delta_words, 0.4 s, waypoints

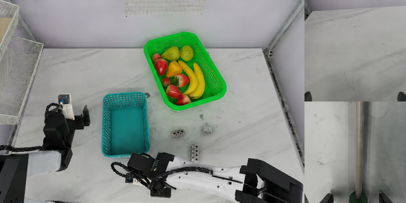R 34 785 92, 2 100 -1, 6 1 100, 53. L -305 722 360, -11 42 90, 99 10 8, 92. Camera 799, 1 88 48, 100 -1 0

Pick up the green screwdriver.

R right 1 down 1 tipaway 0 close 53 L right 0 close 46
